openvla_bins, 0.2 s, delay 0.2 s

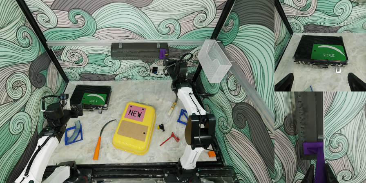R 177 -199 850, -26 -72 64, 0 -67 -74, 16. L -381 83 818, -1 -42 91, 100 0 1, 91. Camera 908, 0 -64 -77

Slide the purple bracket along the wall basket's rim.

128 125 124 127 127 128 0 128 128 128 128 128 128 255
